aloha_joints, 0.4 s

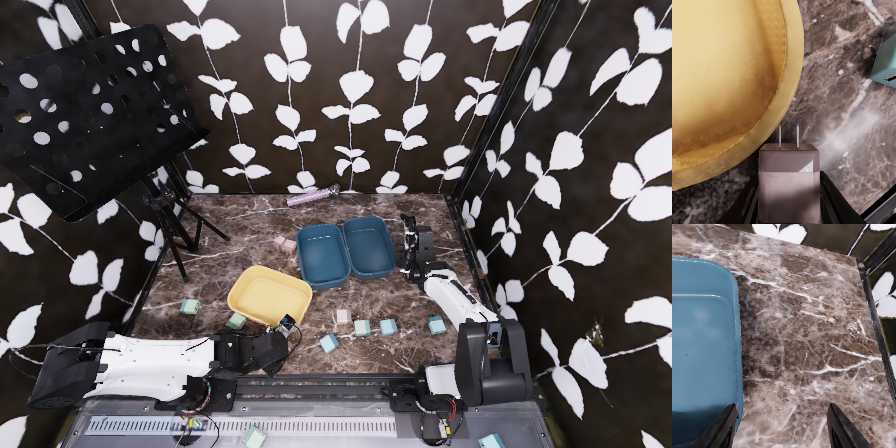R joints 5 78 46 -10 11 -6, 385 -301 132, 74 -12 -66, 2 -98 20, 64. L joints -73 66 24 -23 -18 -32, 111 94 20, 39 -30 -87, -61 -79 0, 41. Camera -125 -61 875, 64 0 -77, 0 -100 0
[-1.281, 1.145, 0.423, -0.395, -0.314, -0.556, 0.44, 0.093, 1.360, 0.806, -0.168, 0.193, -0.109, 0.68]

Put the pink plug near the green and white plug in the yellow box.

[-1.358, 1.018, 0.489, -0.621, -0.359, -0.661, 0.30, 0.183, 1.286, 0.803, -0.398, 0.059, -0.349, 0.68]
